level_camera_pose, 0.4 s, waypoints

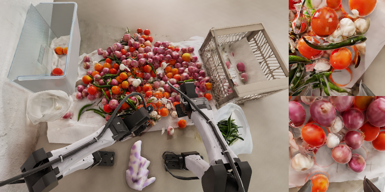R 233 741 197, 24 95 21, 94 -28 21, 65. L -14 747 138, 28 91 32, 67 5 -74, 58. Camera 837, 1 94 34, 100 -1 0
R558685299524595521594472521065 L497687284528591532567505426058

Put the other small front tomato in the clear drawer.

R559686299525595521594471520064 L497687284530590531566504425058
